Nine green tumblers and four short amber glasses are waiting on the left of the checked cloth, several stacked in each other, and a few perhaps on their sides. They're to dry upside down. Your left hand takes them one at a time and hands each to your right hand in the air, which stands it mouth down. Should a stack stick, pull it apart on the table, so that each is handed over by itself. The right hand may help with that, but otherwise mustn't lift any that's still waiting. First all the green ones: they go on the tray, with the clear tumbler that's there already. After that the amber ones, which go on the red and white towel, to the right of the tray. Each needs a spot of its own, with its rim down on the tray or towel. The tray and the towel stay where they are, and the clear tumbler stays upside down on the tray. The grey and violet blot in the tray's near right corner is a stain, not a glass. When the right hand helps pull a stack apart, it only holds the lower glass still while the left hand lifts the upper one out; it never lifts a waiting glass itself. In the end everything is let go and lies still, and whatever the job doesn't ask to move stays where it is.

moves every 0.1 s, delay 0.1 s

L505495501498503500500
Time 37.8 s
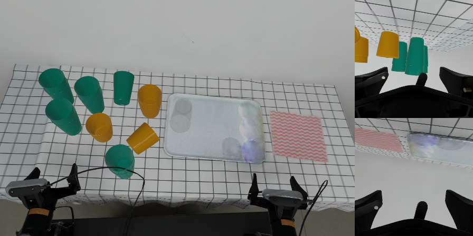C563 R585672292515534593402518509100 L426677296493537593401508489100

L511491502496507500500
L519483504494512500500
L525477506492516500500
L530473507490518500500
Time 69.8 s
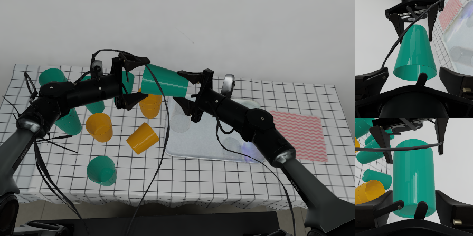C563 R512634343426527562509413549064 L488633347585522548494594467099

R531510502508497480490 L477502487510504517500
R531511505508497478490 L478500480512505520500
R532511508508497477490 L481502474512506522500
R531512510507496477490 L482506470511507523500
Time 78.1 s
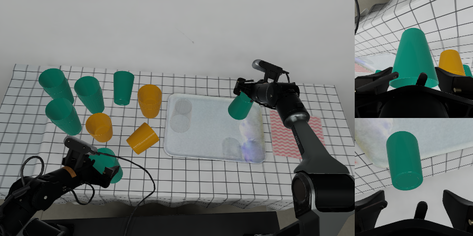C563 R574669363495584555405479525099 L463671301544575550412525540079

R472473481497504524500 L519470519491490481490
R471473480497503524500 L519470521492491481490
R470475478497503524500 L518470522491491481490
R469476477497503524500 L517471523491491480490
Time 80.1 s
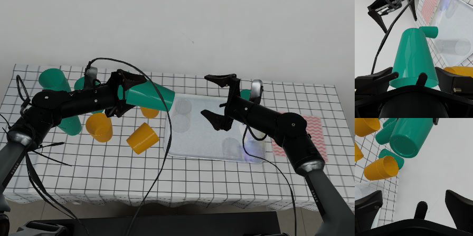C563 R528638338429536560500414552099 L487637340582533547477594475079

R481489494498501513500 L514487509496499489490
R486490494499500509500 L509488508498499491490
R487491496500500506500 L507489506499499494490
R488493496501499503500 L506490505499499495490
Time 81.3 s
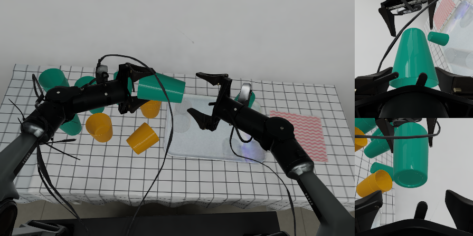C563 R521636338427529562512416554099 L493636343585526547490594467079

R494496499 L501492501
R494495498 L501492501
R494495499 L501492501
R494495499 L501492501
R494495498 L501493500
R494495499 L501496500
R494495499 L501498499
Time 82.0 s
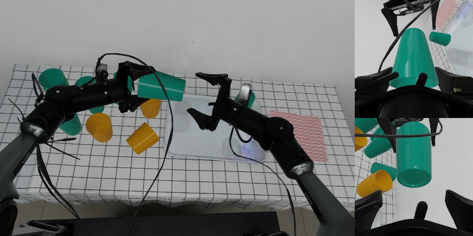C563 R521636338427529562512416554099 L493634344585524547491594468079

R494495498 L501498499
R494495498 L501498499
R494495499 L500498499
R494495499 L500498499
R494495499
R494495498
R494495498
R495496499
R495496499
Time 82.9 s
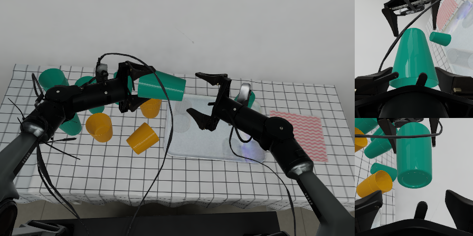C563 R520636338427529562512416553099 L493634344585524547491594468079

R495496499
R495496499
R495496499
R495495499
R496495498
R484494500
R472493501501497502500
R466492502501497502494
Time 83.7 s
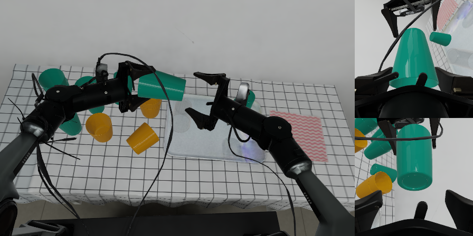C563 R517636338426529561511416553099 L493634344585524547491594468079

R466493503501497502494
R473494502501498502490
R480495502501499501493
R488495501501499501460
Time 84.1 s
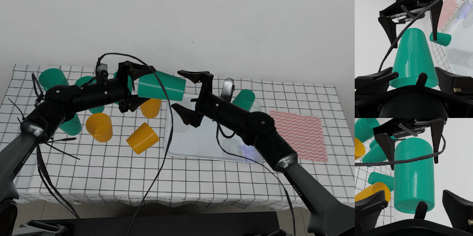C563 R508635339425528560511416553088 L493634344585524547491594468079

R493495500501499501460
R496496499500499501460
R496496499500499501460
R496496499500499501460
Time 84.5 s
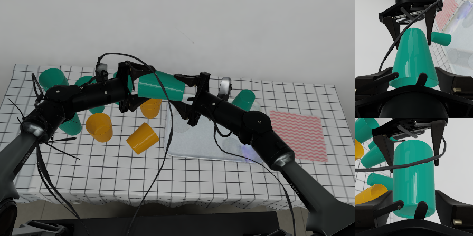C563 R507635340425528560511416553064 L493634344585524547491594468079

R496496499500499501460
R496496499
R496497499
R496497499 L500500500500500500522
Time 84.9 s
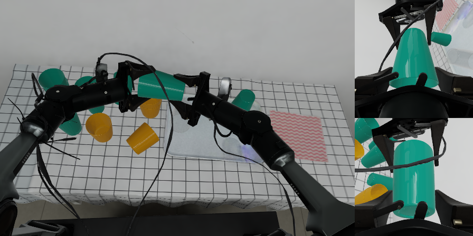C563 R507635340425528560511416553064 L493634344585524547491594468079

R496496499 L501500500500500500522
R496496499 L500500500500500500518
R496495498
R496495498 L500502501
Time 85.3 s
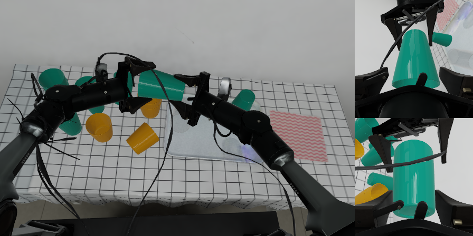C563 R507635340425528560511416553064 L493633344585524547492594468099

R496495498 L500503501
R497495498 L500502501
R509498498 L490502502
R522501498501500499490 L479502503
R526503498504497492490 L470504504502499506500
R525502498507495486490 L466507504503499512500
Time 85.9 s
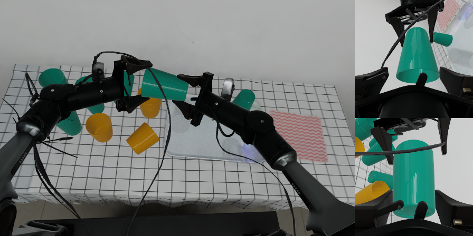C563 R512636341427530561510416553064 L489632344585523547492595468099

R522503501508493481490 L466512502504499518500
R522502505508492479490 L465515500504499521500
R523502510508493478490 L464518498504499523500
R523507514507494477490 L463519498503498524500
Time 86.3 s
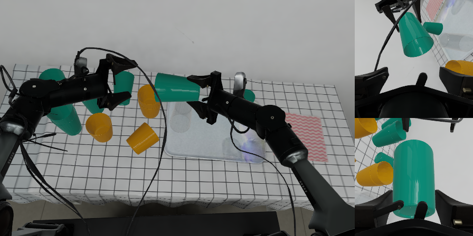C563 R520638343431542559485412545064 L477634345579536549474593474099

R523511517506495476490 L463520497503498524500
R524511518505495476490 L462521497503498523500
R524509519505496476490 L462521497503498523500
R524508519505496476490 L462521496503499524500
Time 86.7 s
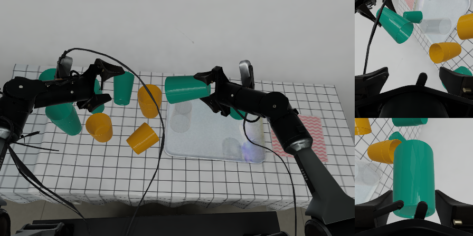C563 R528642348440556557459417538064 L466639343568551553453585477099

R524508518504496476490 L462520496503499525500
R525509518504496475490 L461520496503499525500
R525510517503497475490 L460519497503499524500
R525510517503497475490 L460518497503499524500
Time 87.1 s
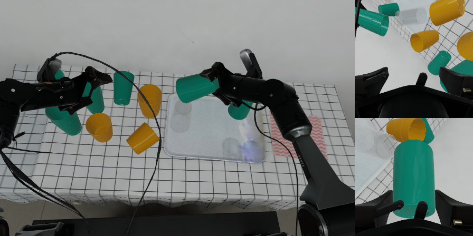C563 R536645354455569557436431532064 L455644342553565555433572480099

R523510517502497475490 L460519496503499524500
R522511517502496475490 L460519497503499525500
R519512516502496475490 L459520498503498525500
R518513516502496475490 L458519499503498525500
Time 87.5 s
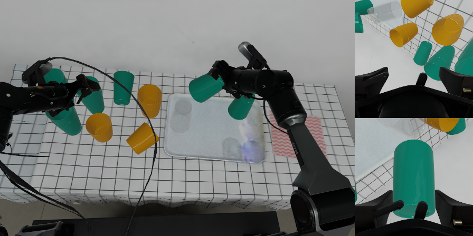C563 R544649360474578557418451529064 L444648340537574557418554483099

R516513516501496475490 L458518499503498525500
R515513516501496475490 L458517500503498525500
R513513515501496475490 L460517500503498525500
R511513514502496475490 L461516500503499525500
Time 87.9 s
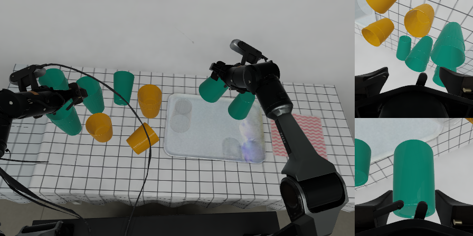C563 R549655365493583556406476523064 L432653339517579559407533484099

R509514510501496477490 L465516501503500525500
R507515507501497479490 L468516502504501524500
R506517504500498487490 L478516504504502519500
R504517502501500493490 L487514505503502514500
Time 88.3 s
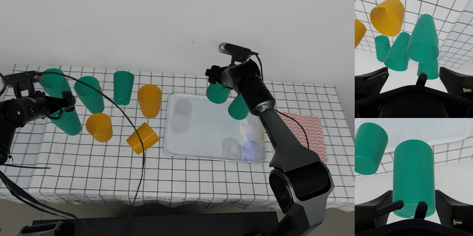C563 R552660368509582556402499518064 L422658338498579561402509485099

R503517501 L493512506503502509500
R502515502 L496510505503501506500
R501511501 L496511505502501504500
R501508501 L497512505501501503500
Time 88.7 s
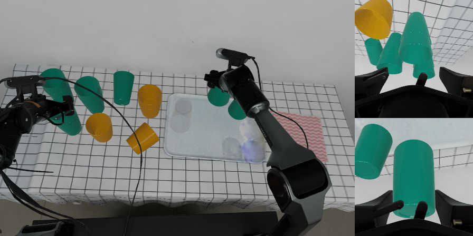C563 R553665368512582556402501519064 L421660338494578563401504486099

R501506501 L498512506
R501506501 L498514506
R501507501 L498516506
R501507501 L498515505
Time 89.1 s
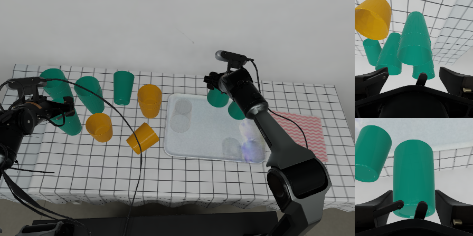C563 R552667368511582556402501519064 L420662339494577563401503486099

R501504500 L499512505
R501502500 L499509504
L499508504
L498508504
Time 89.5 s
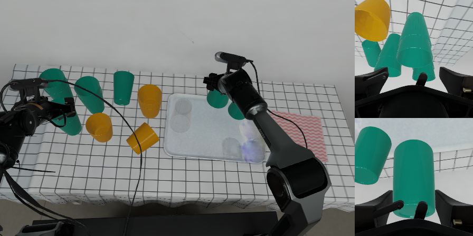C563 R553668368511582556402501519064 L420663339494577563401503486099

L499507504
L499508503
L498507503
L498507503
L499507503
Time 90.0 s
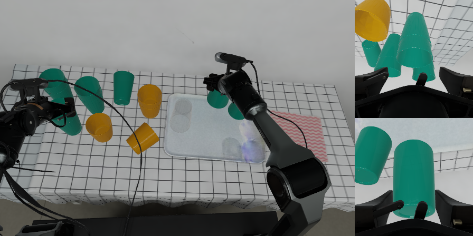C563 R553669368512582556402501519064 L420663339494577563401503486099

L499507503
L498508503
L498507504
L499507503
L499507503
L498507504
L498507504
L499507503
L499507503
L498507504
L498507503
L499507503
L498507504
L498507504
L499507503
L499507503
R501513500499500501490 L498517505
R502526500 L498527507501502503500
R503535501 L498534509501502503500
R505540502499500501490 L499535509501502503500
R506537503 L499530509501502503500
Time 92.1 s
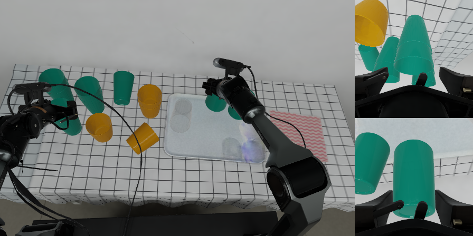C563 R553677368510582556402500518064 L420671341493577563401503486099

R505533503 L499525507501502503500
R504524502 L499519506500502503500
R503518502 L500516505
R503513502499501500520 L500512504500501502460
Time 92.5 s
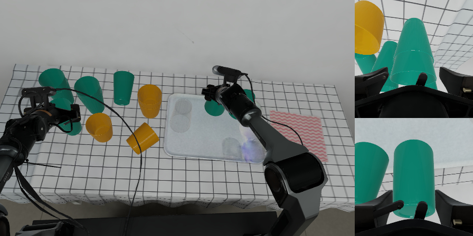C563 R553684368510582556402499518064 L420676342492577564401501487099

R503510501498501500520 L500509502501501501460
R504508501498501500516 L500508502501501501460
R504508500 L500508502500502502460
R503509500 L500507501500501501460
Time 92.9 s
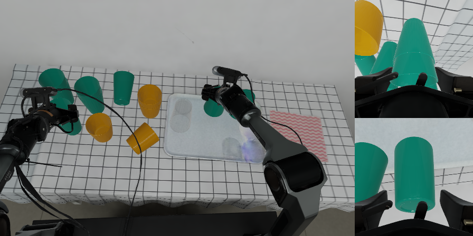C563 R553684368509582557402499518083 L420677342492577564401501487080

R503509500 L500507501500501501460
R503508500 L500508501
R503498498 L500495501
R502487497 L500482500500500500490
R503472496 L500472500
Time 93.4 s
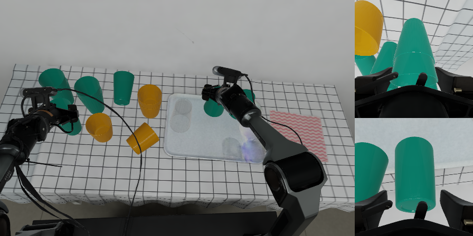C563 R554684368509582557402499518083 L420676342492577563401501487080

R503459495 L500464502
R502465495 L499473504
R501478496 L499485504
R501490496 L499494504
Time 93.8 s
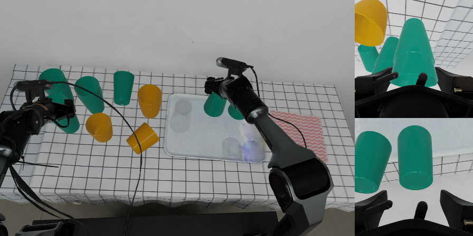C563 R554672368510582557402499518083 L420668341493578562401501487080

R500494496 L499495504
R500492497 L499495505
R500491497 L498495505503501501490
R500493498 L498494505503501501490
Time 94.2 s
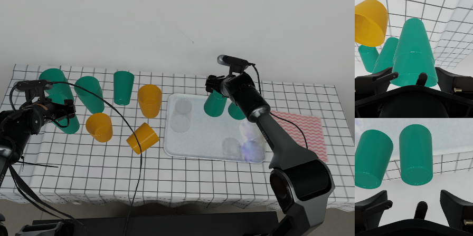C563 R554669367510582556402499519083 L420668341493579561401502487080

R499497498 L498494505503501501490
R499499498 L498494506503500502490
R499500498 L498494506503500502490
R499500498 L498495506503500501490
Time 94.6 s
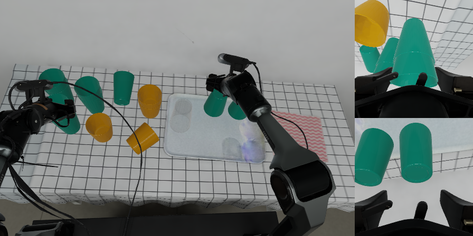C563 R554669367510582556402499519083 L421668341493579561401502487080

R499500498 L497496505503501502490
L498496504503501502490
L498497504503501502490
L498497505503501502490
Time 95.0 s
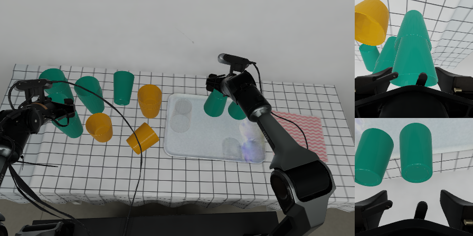C563 R554669367510582556402499519083 L421667341493579561401502487080

L498497505503501502490
L498497505502501502490
L498497505502501502490
L498497504503501502490
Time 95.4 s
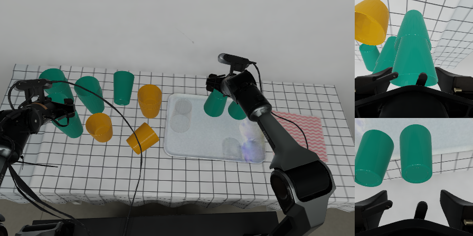C563 R554668367510583555402499519083 L421667341493579562401502487080

L498498504503501502490
L498498504502501502490
L498498504502501502490
L498498504502501502490
L498498504502501502490
L498498504502501502490
L498498504502501502490
L498498504502501502490
L498498504
L498498504
L499499504
L499499503
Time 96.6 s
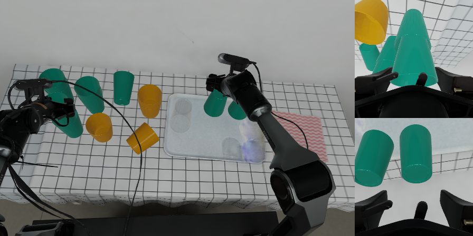C563 R554668367510583555402499519083 L420667341493578562401502487080

L499499503
R498497498500500502500 L499487503
R495494496500500505500 L499474502
R491490493500500510500 L499463501501499499490
R488485491500500514500 L500458499
